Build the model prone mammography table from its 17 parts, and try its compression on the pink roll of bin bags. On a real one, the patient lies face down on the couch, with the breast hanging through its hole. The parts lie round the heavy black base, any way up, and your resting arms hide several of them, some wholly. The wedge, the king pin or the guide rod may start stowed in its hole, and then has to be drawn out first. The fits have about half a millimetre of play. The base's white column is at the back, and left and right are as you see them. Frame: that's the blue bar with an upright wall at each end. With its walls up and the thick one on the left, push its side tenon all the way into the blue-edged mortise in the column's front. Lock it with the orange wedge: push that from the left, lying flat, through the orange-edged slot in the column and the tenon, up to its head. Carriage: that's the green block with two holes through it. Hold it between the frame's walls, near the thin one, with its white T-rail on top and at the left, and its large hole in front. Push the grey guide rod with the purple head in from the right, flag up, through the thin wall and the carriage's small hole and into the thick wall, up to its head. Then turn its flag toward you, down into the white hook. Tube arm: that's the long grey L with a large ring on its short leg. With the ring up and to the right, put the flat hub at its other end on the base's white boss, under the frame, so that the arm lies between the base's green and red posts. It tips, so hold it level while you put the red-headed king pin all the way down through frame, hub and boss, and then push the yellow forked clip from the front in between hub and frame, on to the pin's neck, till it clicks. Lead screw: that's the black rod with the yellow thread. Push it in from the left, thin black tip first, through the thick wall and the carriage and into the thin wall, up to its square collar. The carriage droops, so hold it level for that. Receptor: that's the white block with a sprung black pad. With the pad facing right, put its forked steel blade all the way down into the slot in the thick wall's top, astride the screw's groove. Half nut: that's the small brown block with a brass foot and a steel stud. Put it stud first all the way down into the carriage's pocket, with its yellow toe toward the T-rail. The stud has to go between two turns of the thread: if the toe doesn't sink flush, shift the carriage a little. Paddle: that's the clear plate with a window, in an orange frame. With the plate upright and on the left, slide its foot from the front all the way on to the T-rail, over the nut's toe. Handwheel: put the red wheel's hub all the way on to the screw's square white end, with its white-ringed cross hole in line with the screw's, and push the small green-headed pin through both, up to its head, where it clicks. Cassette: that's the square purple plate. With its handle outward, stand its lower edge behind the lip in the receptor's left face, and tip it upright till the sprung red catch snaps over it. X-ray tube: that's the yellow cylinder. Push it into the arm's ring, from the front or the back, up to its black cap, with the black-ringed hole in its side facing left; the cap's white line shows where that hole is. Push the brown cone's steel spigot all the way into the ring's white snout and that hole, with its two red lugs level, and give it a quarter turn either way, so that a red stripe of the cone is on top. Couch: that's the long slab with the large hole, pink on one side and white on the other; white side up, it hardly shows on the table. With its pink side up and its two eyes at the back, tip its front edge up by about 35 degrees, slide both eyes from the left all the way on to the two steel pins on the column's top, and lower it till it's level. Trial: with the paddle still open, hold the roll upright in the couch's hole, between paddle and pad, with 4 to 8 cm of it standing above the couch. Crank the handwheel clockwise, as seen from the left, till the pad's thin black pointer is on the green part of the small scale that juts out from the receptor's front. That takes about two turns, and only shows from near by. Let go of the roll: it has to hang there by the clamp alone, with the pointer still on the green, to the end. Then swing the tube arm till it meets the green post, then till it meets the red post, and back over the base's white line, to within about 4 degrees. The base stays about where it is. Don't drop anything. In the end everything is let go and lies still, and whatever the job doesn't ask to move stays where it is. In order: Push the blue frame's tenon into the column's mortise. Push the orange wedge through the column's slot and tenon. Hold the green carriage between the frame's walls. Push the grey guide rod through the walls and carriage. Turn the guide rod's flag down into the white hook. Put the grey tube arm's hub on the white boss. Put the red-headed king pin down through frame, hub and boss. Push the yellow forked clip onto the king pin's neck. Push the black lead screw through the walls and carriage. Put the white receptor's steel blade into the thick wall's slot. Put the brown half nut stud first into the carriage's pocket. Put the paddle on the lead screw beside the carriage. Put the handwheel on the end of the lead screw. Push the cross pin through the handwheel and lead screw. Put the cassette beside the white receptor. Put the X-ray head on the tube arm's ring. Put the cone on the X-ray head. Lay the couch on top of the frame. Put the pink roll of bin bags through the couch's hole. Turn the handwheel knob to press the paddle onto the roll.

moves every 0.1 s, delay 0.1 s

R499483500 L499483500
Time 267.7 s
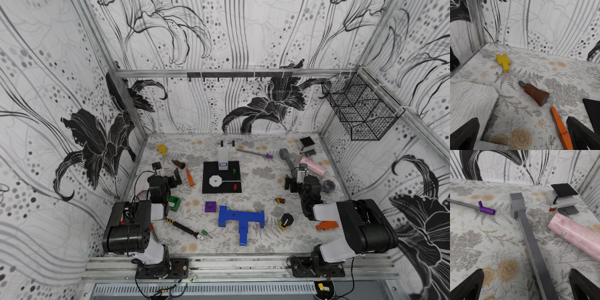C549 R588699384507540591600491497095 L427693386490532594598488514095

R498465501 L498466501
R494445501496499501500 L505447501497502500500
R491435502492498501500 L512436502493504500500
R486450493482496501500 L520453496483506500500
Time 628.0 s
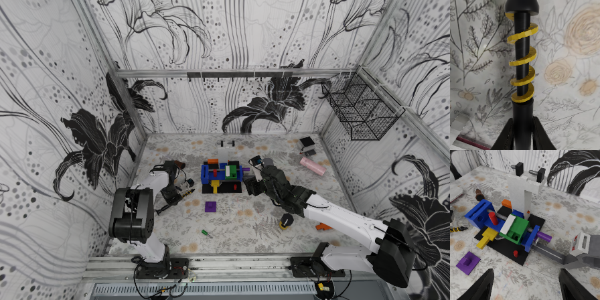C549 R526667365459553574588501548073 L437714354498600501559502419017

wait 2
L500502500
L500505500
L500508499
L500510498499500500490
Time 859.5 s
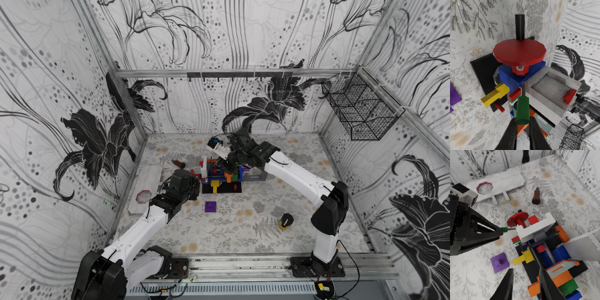C549 R489657373436570531544500590031 L469680365528562573497425566011

L494511502499499504490
L494510501499499503490
L495507501499498503490
L496502501
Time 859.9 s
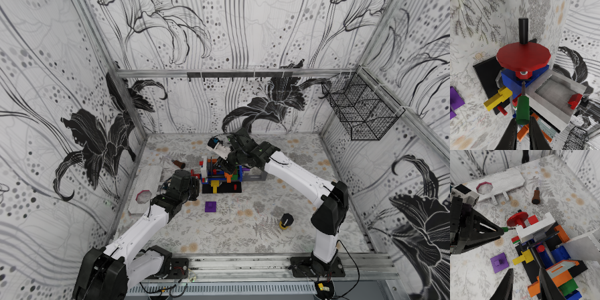C549 R489657373436570531544500590031 L468683366527564572499425566011

hold
hold
hold
hold
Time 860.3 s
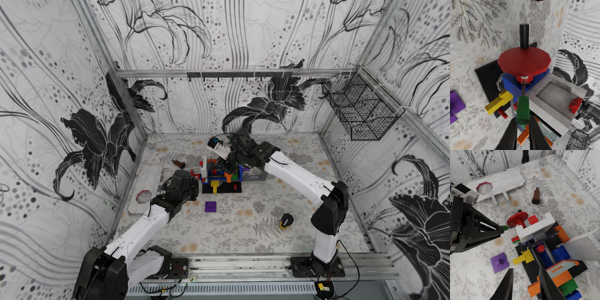C549 R489657373436570531544500590031 L467683366525564573499425566011

hold
L502501502
L502502505499498499490
L502502505
L502498504
L503494503
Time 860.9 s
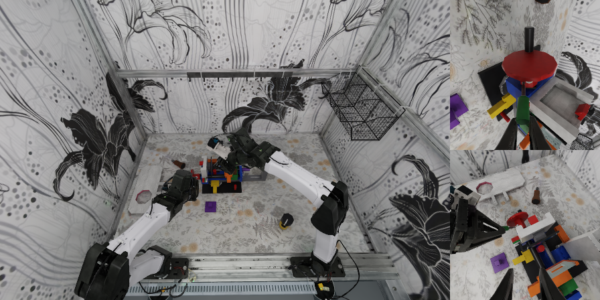C549 R489657373436570531544500590031 L467685366523566571499427568011

L503493503
L503493503
L502493503
L502494503
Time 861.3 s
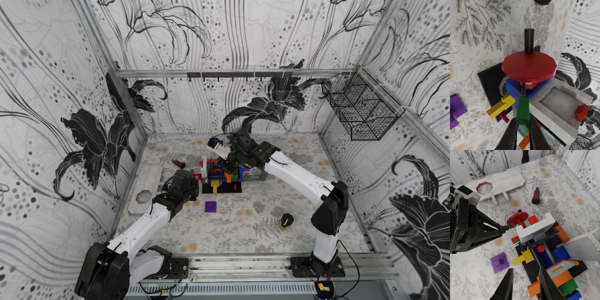C549 R489657373436570531544500590031 L467685367523566572498427568011

L502494502
L502495502
L501498501
hold
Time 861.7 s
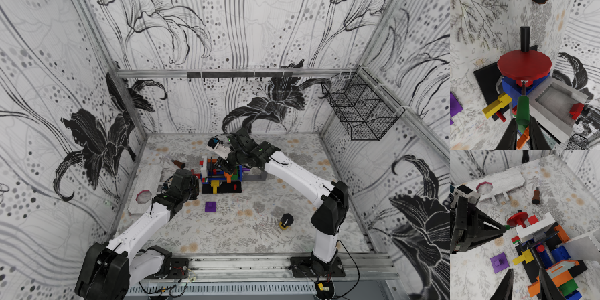C549 R489657373436570531544500590031 L467684367523565573497426567011

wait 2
L500501500
L501502501
L500503502500500501490
L499504503
L499504503
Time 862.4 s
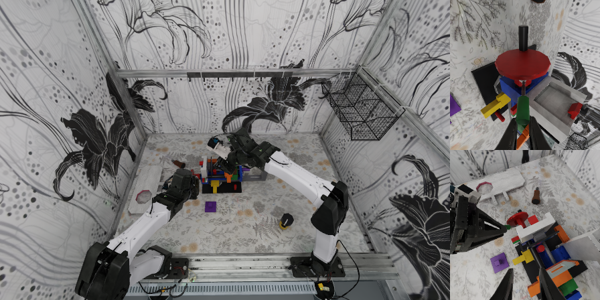C549 R489657373436570531544500590031 L467684368524564573496426567011

L499504503
L499504503
L499505503
L499504502
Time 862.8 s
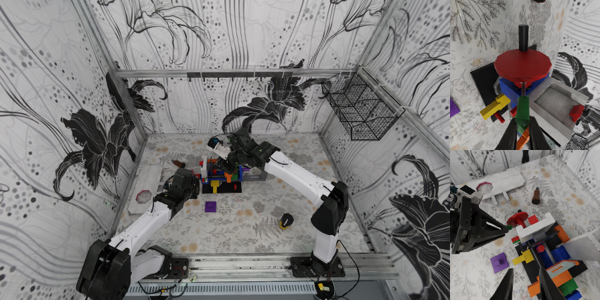C549 R489657373436570531544500590031 L468685369524564573497426567011

L499503501
L500502501
L500502501
L500502501
L500502500
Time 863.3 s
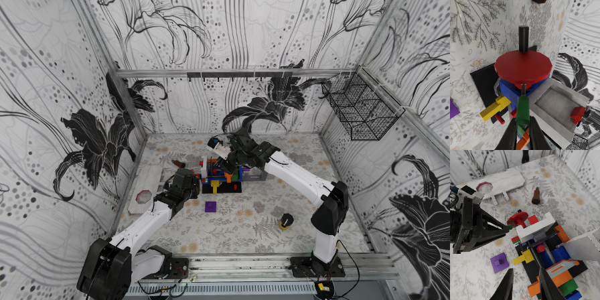C549 R489657373436570531544500590031 L468685369523564573497426567011

hold
hold
L501502502499499501490
L502503504497498501490
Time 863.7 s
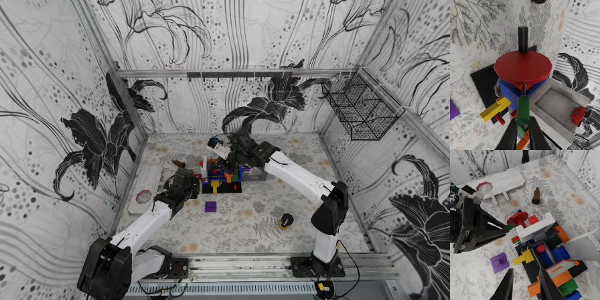C549 R489657373436570531544500590031 L468685369523565573497426567011

L502504506497498501490
L500504506
L499503504
L501504504
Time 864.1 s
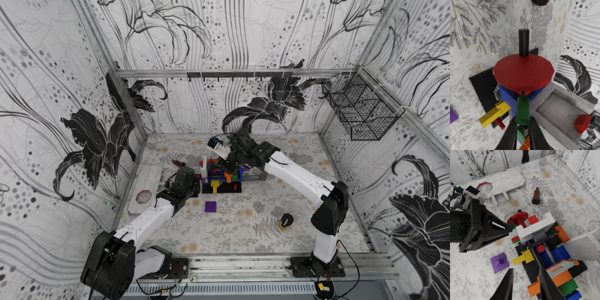C549 R489657373436570531544500590031 L468687371521566572498427568011

L501506506
L501507508
L501505506
L501505505
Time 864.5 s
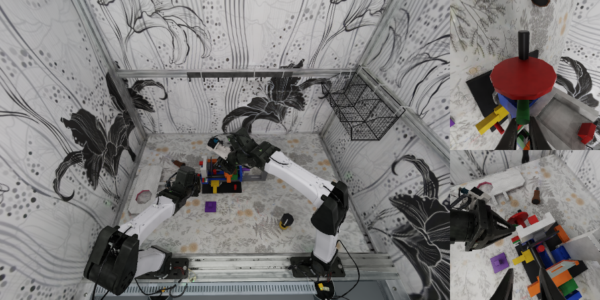C549 R489657373436570531544500590031 L468689373521566572497427568011

L501505505
L500507504499500500490
L498507501498499501490
L498508500
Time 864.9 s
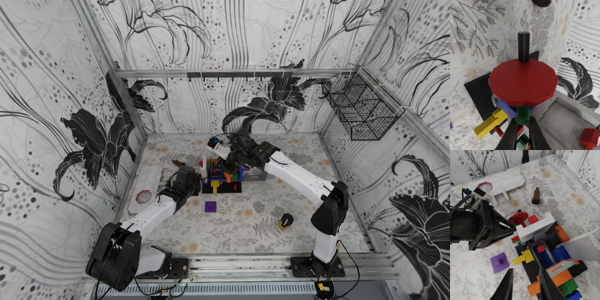C549 R489657373436570531544500590031 L467689374520566572497427568011

L497509500
L497509500
L497509500
L497509500
L498509500
L497509500
L497509500
L497509500
L497509500
L497509500
L497509500
L498509500
L497509500
L497509500
L500506501
L501504502499500499490
L500506501498500500490
L499509501
L498511501497499501490
L497513500496499502490
L497514500496499502490
L496514500496499502490
L496514500496499502490
L497514500496499502490
L497514500496498502490
L496514500496498502490
L496514500496498502490
L497514500496498502490
L497514500496498502490
L496514500496498502490
L496514500496498502490
L496514500496498502490
L497514500496498502490
L497514500496498502490
L496514500496498502490
L499507500498499501490
L501500500500500500490
L501501500500500500518
L501501500500500500518
L501501500500500500515
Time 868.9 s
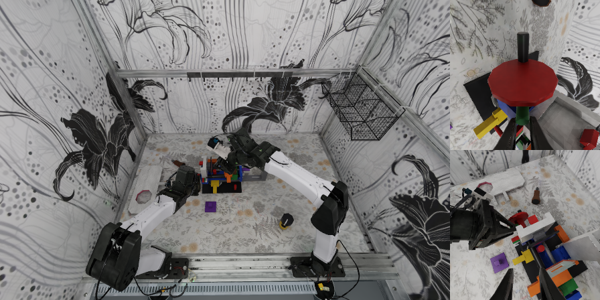C549 R489657373436570531544500590031 L468689374521566572497427568021

L500503498
L499504497
L499504497
L498496485498501502500
L498487474498502503500
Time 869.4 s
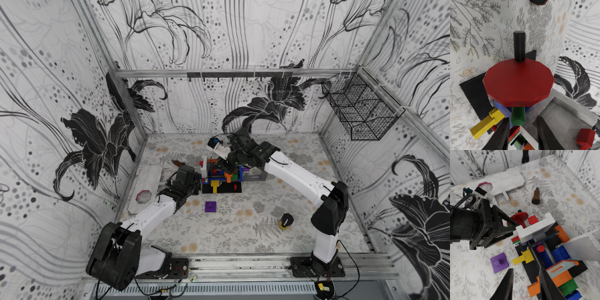C549 R489657373436570531544500590031 L468689375521565573497426567028

L501490467498506509500
L505498466498509515500
L506514469497510521500
L504523472496510524500
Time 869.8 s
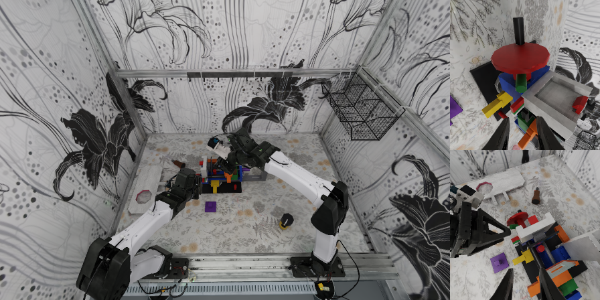C549 R489657373436570531544500590031 L470684368524565572504425566028

L501522475498510524500
L499520478500510524500
L498519479501511524500
L497518480501511525500
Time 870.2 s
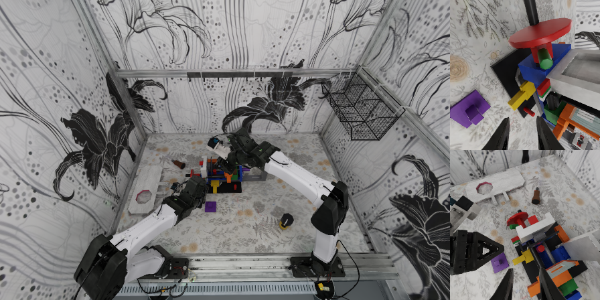C549 R489657373436570531544500590031 L476690359520571567532430564028

L497516481502511525500
L496516482502511525500
L494517482503511526500
L493516482503511526500
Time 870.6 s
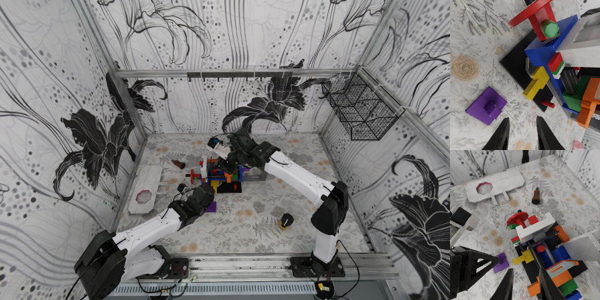C549 R489657373436570531544500590031 L479694354516573567552436557028

L492514483504512526500
L492513484504512525500
L491512485505511525500
L491511485505511526500
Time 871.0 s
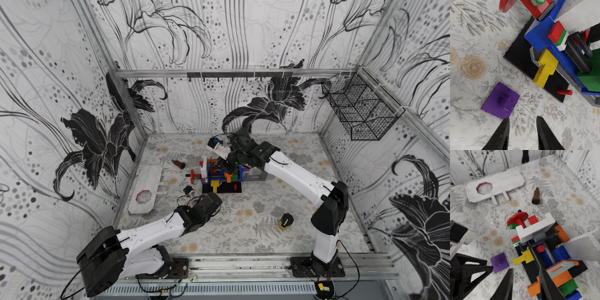C549 R489657373436570532544500590031 L481698348511573567574448544028

L490509485506512526500
L489508486507512525500
L487507487508512525500
L488506488508512525500
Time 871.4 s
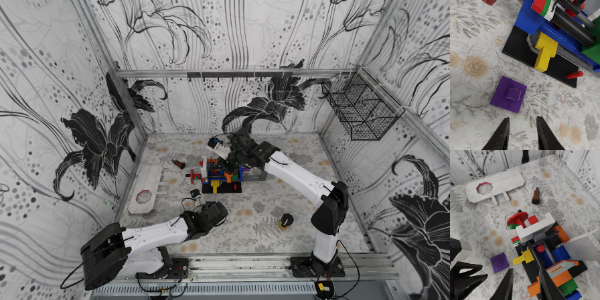C549 R489657373436570532544500590031 L483700342508571570588463528028

L489505490509512525500
L489505491509512525500
L488506494510512525500
L489507497511512525500
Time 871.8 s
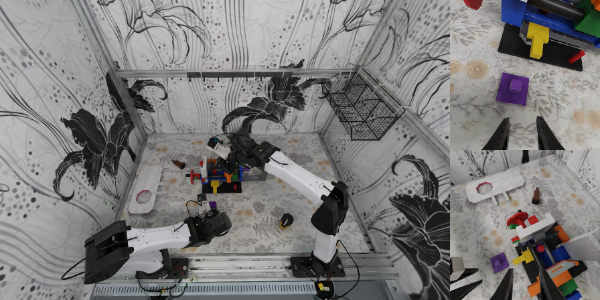C549 R489657373436570532544500590031 L484702338506568573597479511028

L489507504509508519500
L491506510507504513500
L492503513506501508500
L492503513505500506500
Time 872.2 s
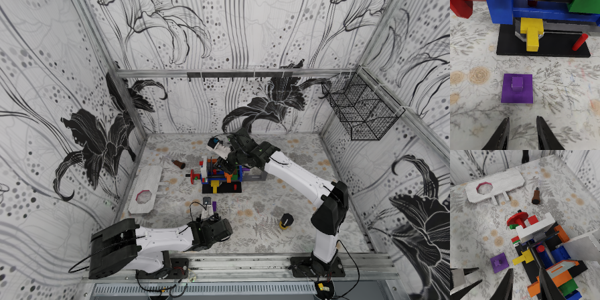C549 R489657373436570532544500590031 L483705338504565576600495500028

L492503512505500505500
L493504511504499504500
L493504510504499504500
L493504509503499503500
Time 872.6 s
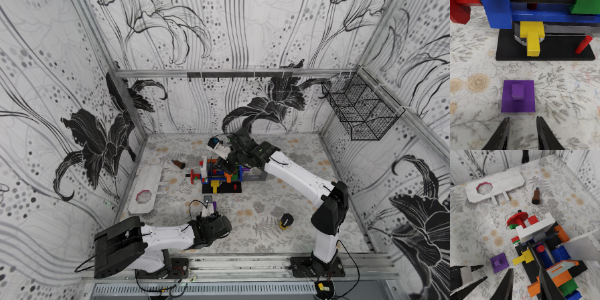C549 R489657373436570532544500590031 L483707341503563578600497499028

L493502506503499503500
L493500504502499503500
L494500502502499503500
L492501502501498503500
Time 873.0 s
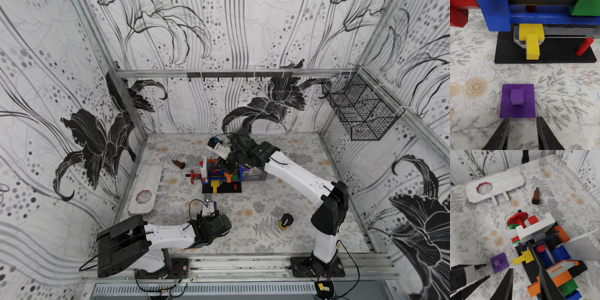C549 R489657373436570532544500590031 L483707343503562579600498498028

L492501501501498502500
L492501501501498503500
L493501501501498503500
L494500501501498502500
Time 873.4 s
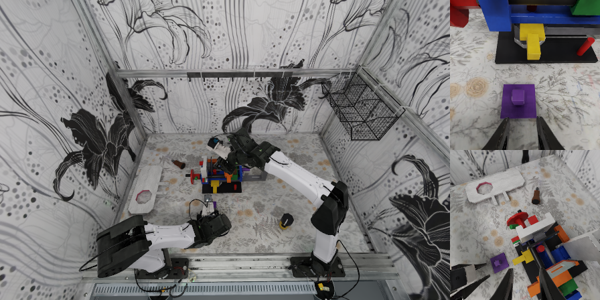C549 R489657373436570532544500590031 L482708343503562579600498498028

L494501501
L496501500
L497501500
hold
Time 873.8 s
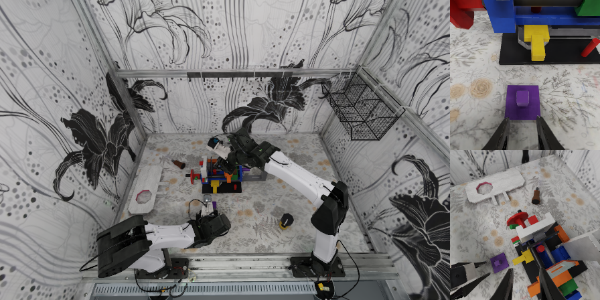C549 R489657373436570532544500590031 L481708343501561579600500499028

hold
hold
L501501501500500500508
L501503503500500500508
L501507510500500500505
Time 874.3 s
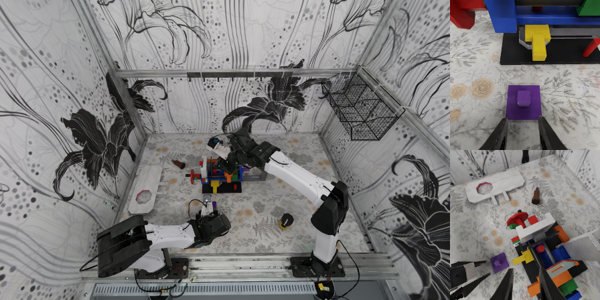C549 R489657373436570532544500590031 L481708343500561579600500500032

L502509514
L505508514
L509506512501503497500
L512505511501504496500
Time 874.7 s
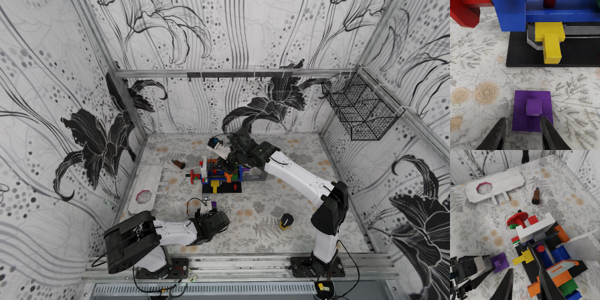C549 R489657373436570532544500590031 L478711347495561579600504503036

L512505509500504496500
L511505508499504496500
L512504507499504495500
L511505507499504496500
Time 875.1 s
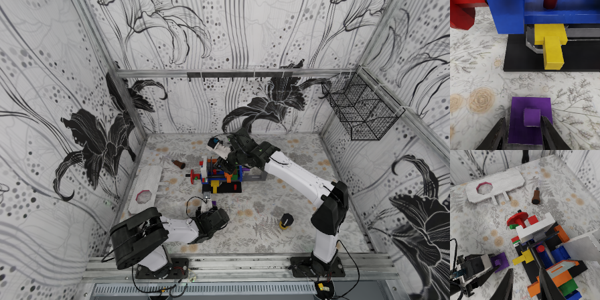C549 R489657373436570532544500590031 L478713350496560580600503503036

L511506507499504496500
L510504505499504496500
L510502503499504496500
L510500501499504496500
